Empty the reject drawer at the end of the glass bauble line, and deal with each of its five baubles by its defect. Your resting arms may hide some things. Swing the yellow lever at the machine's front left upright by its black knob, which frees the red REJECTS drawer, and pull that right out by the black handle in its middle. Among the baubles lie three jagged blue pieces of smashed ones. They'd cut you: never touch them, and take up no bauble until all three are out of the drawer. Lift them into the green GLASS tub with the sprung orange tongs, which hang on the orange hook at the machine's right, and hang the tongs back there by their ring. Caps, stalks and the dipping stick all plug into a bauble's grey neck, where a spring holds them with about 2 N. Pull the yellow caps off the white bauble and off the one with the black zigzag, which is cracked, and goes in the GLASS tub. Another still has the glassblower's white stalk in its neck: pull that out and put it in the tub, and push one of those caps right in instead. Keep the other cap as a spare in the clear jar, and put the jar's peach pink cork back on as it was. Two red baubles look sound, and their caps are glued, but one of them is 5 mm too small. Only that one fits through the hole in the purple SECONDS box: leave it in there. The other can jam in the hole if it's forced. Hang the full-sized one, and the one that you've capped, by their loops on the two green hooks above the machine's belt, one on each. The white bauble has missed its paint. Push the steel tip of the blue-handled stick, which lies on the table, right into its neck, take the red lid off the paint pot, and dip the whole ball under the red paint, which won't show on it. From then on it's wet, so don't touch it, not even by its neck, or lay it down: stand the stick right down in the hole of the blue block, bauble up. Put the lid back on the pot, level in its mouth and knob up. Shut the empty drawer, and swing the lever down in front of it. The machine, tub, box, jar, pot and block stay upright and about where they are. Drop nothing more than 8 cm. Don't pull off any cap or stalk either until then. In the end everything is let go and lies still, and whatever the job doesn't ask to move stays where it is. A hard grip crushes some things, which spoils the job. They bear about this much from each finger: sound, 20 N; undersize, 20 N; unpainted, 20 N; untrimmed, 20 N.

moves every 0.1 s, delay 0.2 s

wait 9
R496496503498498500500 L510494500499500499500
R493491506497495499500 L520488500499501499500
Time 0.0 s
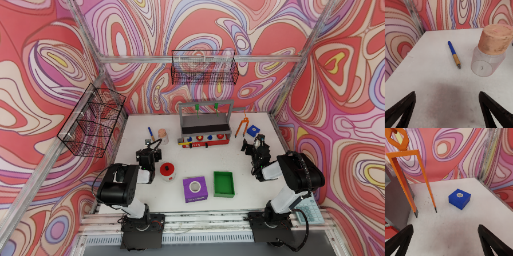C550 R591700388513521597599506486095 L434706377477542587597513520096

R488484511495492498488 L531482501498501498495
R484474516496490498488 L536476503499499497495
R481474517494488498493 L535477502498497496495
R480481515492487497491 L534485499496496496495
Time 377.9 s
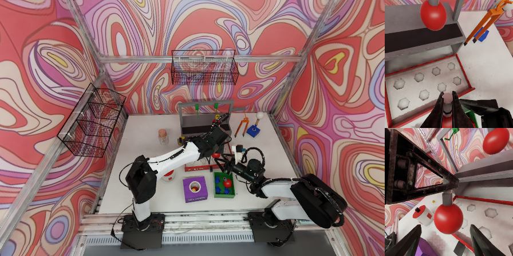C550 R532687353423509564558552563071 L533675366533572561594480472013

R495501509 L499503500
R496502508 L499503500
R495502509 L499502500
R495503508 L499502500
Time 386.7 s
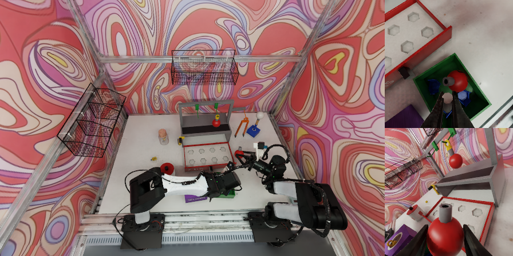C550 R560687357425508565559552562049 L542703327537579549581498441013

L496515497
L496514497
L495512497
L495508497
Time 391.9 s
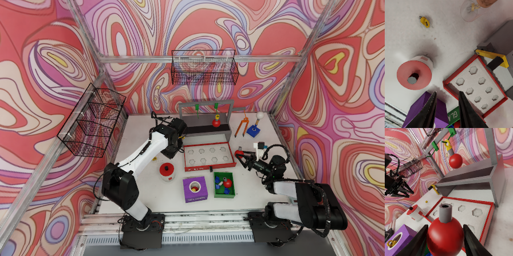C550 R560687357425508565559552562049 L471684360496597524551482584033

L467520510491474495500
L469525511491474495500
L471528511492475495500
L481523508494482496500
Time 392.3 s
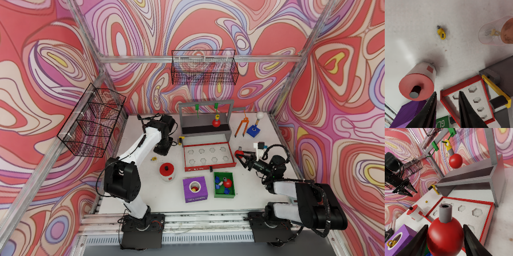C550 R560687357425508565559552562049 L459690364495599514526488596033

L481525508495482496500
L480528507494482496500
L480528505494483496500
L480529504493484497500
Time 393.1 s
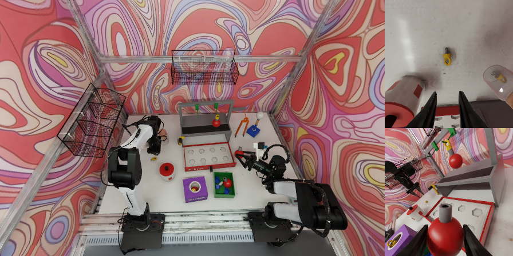C550 R560687357425508565559552562050 L446703370498600505490494599033

L492516498495492498500
L493515498495493498500
L494513498495494498500
L493513498495494498500
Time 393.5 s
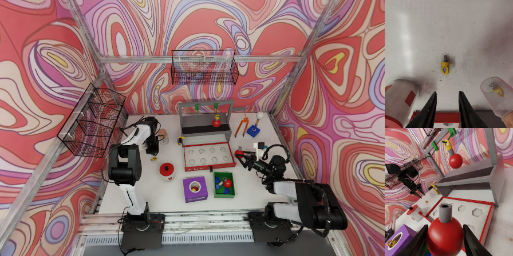C550 R560687357425508565559552562050 L443706372499600504482496598033

L493512498496494498500
L494510499496495499500
L496507498497496499500
L498506497497497499500
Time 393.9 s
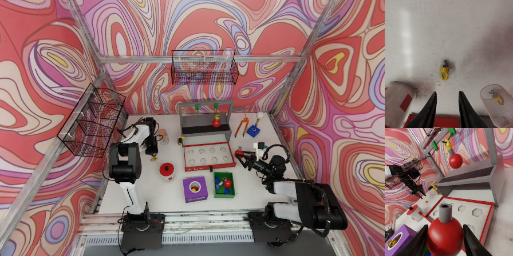C550 R560687357425508565559552562050 L441709372500600502477498597033

L499505497497498499500
L499505497497498499500
L498504496497498499500
L499504496497499499500
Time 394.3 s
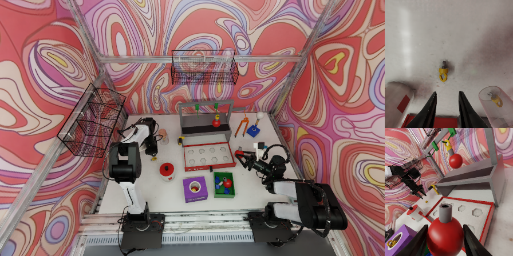C550 R560687357425508565559552562050 L441709372500600502476498597033

L499502497
L500501497
L500500497
hold
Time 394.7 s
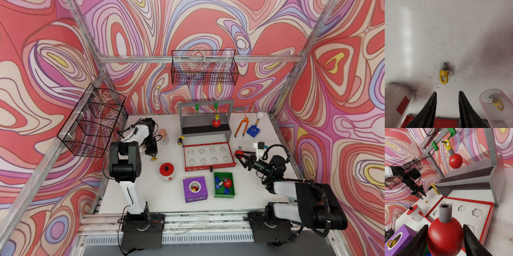C550 R560687357425508565559552562050 L440710372501600500475500597033

hold
hold
hold
hold
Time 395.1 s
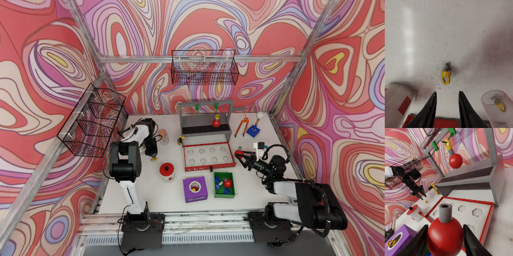C550 R560687357425508565559552562050 L440710371501600499475501597033

L499508499500504501500
L497516497500508501500
L497517497500508500500
L497522496500508500500
L498521498501507501500
L499521498501507501500
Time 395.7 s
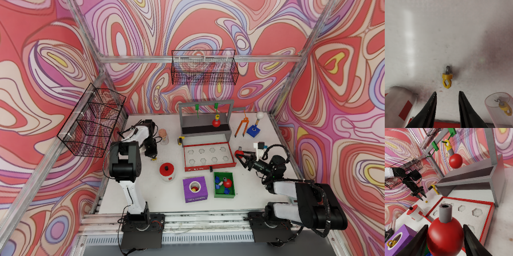C550 R560687357425508565559552562050 L439713370501600499480501598033

L499519499501506501500
L499515500501505501500
L499514501501504501500
L499514500
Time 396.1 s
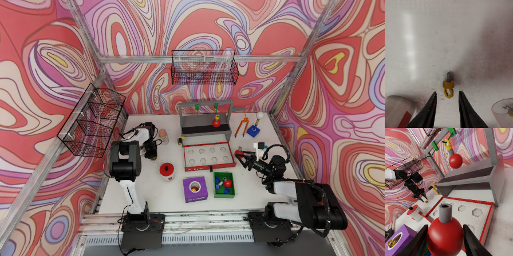C550 R560687357425508565559552562050 L439717370501600499484501599033

L499516499
L499517498
L499514498
L499510498
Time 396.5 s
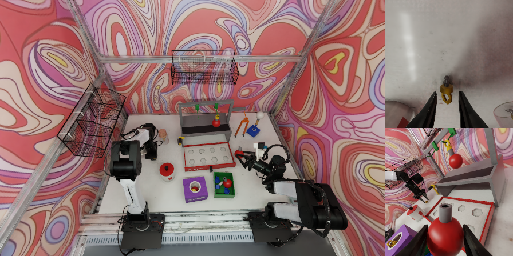C550 R560687357425508565559552562050 L439720370501600500485501599034

L499507499
L499507498
L499506498
L499506497
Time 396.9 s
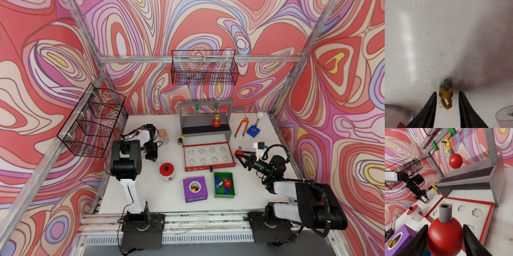C550 R560687357425508565559552562050 L439721370501600500485500599034

L499505497
L499504498
L499502500
hold
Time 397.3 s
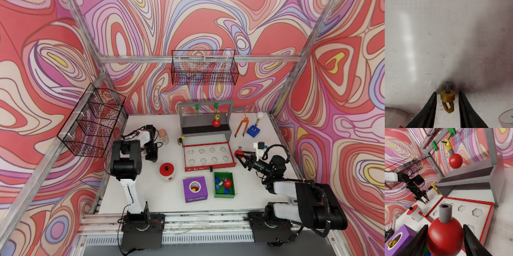C550 R560687357425508565559552562050 L439722370501600500486501599034

hold
hold
L499500499499500500495
L500500499499500500495
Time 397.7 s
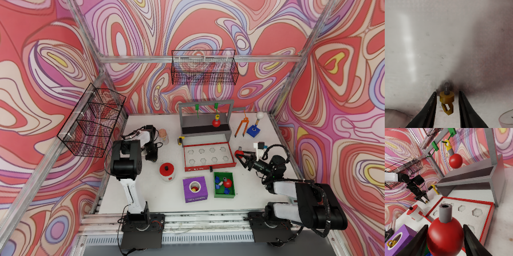C550 R560687357425508565559552562050 L439723370501600500487500599034

L500500499499500500494
L500499500500500500494
L500499500500500500494
L500499500500500500494
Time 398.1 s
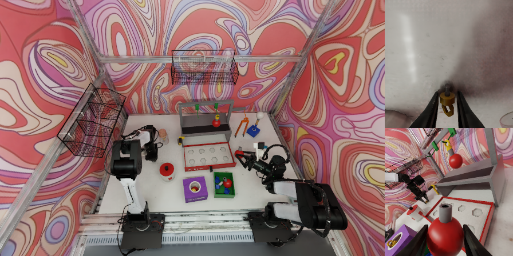C550 R560687357425508565559552562050 L439723370501600500487501599026

L500499500500500500494
L500499500500500500494
L500499500500500500494
L500499500500500500494
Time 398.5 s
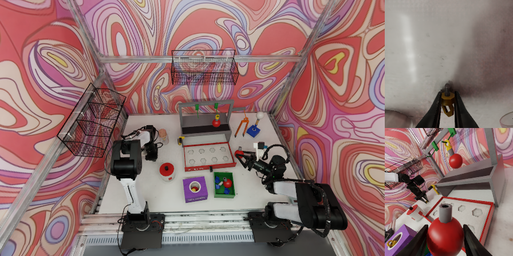C550 R560687357425508565559552562050 L439723370501600500487501599019

L500499500500500500495
L500499500500500500495
L500488500500500500507
L500477500
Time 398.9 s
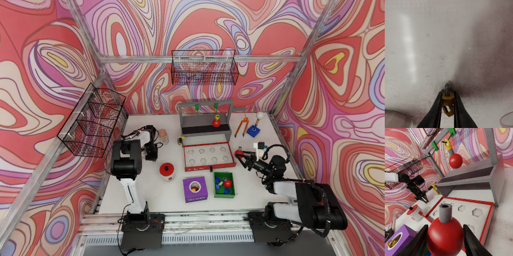C550 R560687357425508565559552562050 L439723370501600499487501599018

L500468501
L500461503
L500467502
L500476501
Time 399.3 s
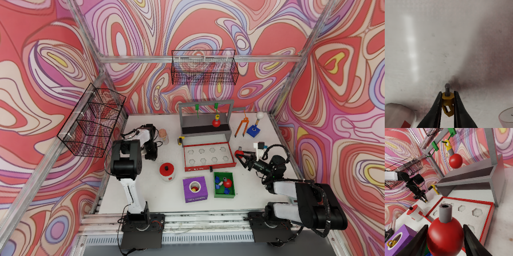C550 R560687357425508565559552562050 L439718370501600497487503599018

L500486500
L500490500
L500490503503500500500
L500490504503500500500
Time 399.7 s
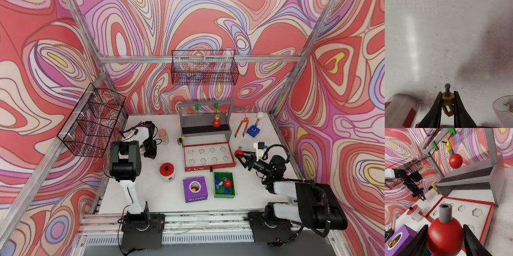C550 R560687357425508565559552562050 L439715369501600496487504599018

L500492504503500500500
L500495503
hold
hold
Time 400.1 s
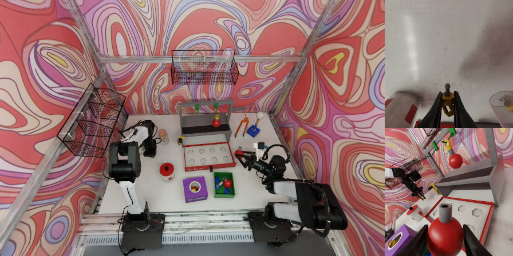C550 R560687357425508565559552562050 L439712370501600499487501599018

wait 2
R494499500502497498500 L506495497501502497500
R488498500505494497500 L513490494502505494500
R479496500510490495500 L523481489504509490500
R471494501514486493500 L532476483504513486500
R475491502515487493500 L530482482501512487500
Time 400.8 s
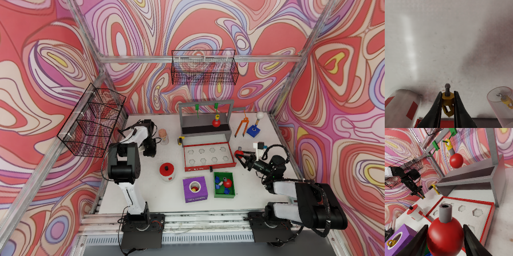C550 R558688357423508563558550564050 L440708370503600503489497599018

R474488501518487493500 L535483481500514485500
R471488500519486493500 L537484479500515484500
R473492499516486493500 L533487481500513485500
R473491499517486493500 L535482479501514485500
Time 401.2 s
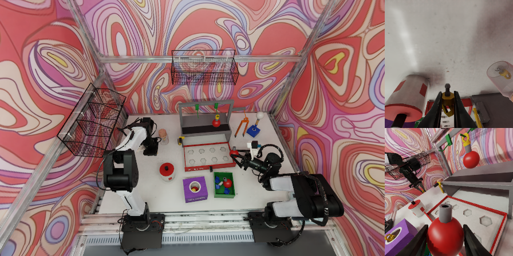C550 R552686358417506556553540574050 L446701367512599507499493600018

R471491499518485493500 L537480479501515484500
R473494498515486494500 L534485481500513485500
R472495498516486495500 L535483480500514484500
R471495497518485495500 L537481480501515483500
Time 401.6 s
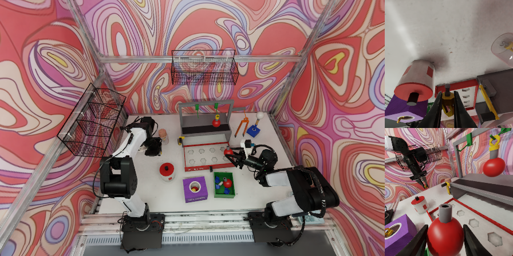C550 R543684358410503544544524587050 L455693362526596509513487598018

R474496498516486495500 L533484482501514485500
R472494497517486496500 L535479482502515484500
R471494497518485496500 L537477481502515483500
R474497497515486496500 L533480484502513485500
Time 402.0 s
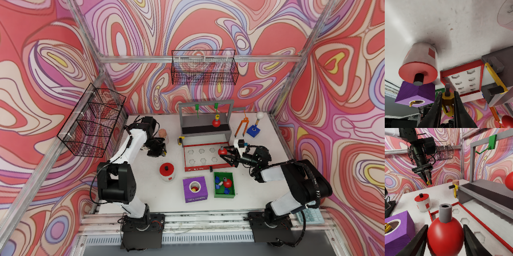C550 R537683358406502535535512593050 L462688358537593508522483596018

R473497497516486497500 L535475485503514484500
R471497496518485497500 L537472485504515482500
R473500496514487497500 L533475488504513484500
R472499496516486498500 L535473486504514483500
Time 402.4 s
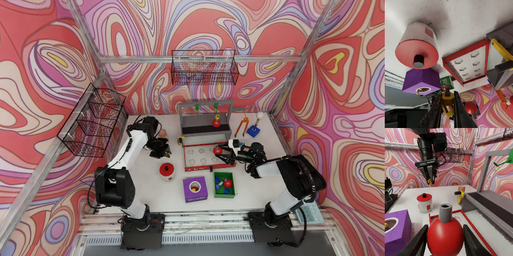C550 R528681358402499522522494597050 L471681353549587504533477592018

R471499496517485498500 L537470485505515482500
R475500497514487498500 L532474487504513484500
R473500495515486499500 L534471486504514482500
R471501495516485499500 L536469485504515481500
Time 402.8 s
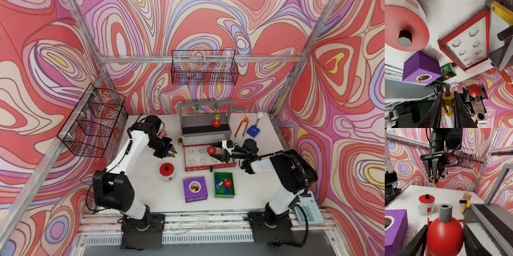C550 R521679358401498512512480597050 L478675350558582502540470586018

R474504496513487499500 L532474487504513483500
R473503495514487499500 L534471485504514482500
R474503495514486500500 L534470485504514482500
R475503496512487500500 L532471487504513483500
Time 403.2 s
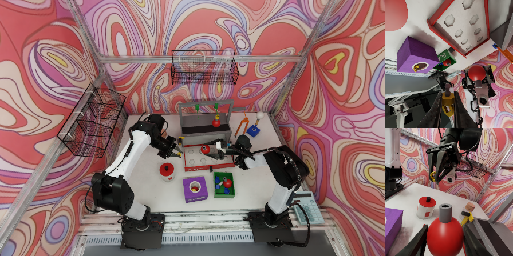C550 R513677358400497498500463593050 L486668346568573497547460579018

R476506496511488499500 L530473488504513483500
R479506495510489499500 L527476489503511484500
R479506496509489499500 L526477490503511485500
R481508496507490499500 L524479492503510486500
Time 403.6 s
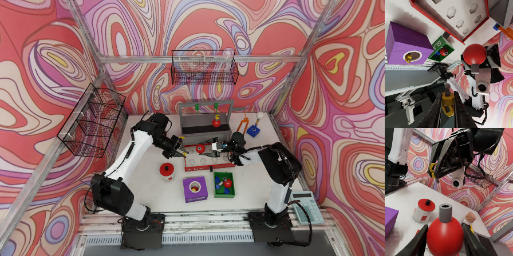C550 R506675358401496487491450586050 L493662342575566492550452572018

R486510496503492498500 L519482495503508488500
R489510496502494498500 L515489500502506490500
R490509497501494498500 L513495503501504491500
R489509498501494498500 L512499505500504492500
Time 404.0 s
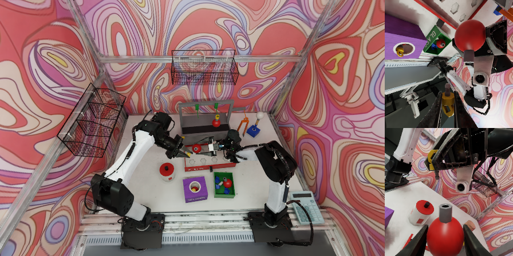C550 R502675357402496481486443581050 L497659340578562488552448568018

R488509498501494498500 L512502507500504493500
R489510497501495498500 L512505508500504493500
R490510497500495498500 L512506508499503493500
R492510497499496498500 L511504506499503494500
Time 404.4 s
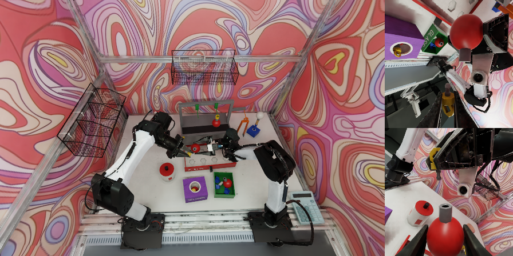C550 R501674357403497478484439578050 L498659341579560488552446566018

R493510498498496498500 L510503504498503494500
R494510498498497498500 L510504503498503494500
R494509498498497498500 L509503503498503494500
R494509498498497498500 L509503503498502494500
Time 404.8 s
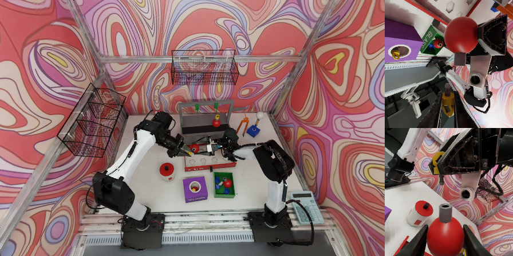C550 R500675357403497477483438577050 L498659342579560488551445566018

R495508498498498498500 L508503502498502496500
R497506499 L505502500498501497500
R499503500 L503499499
L502499499
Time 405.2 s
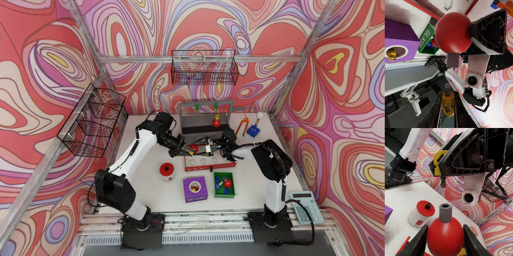C550 R499676357403498475481440577050 L500660343581557487550444566018

hold
hold
hold
hold
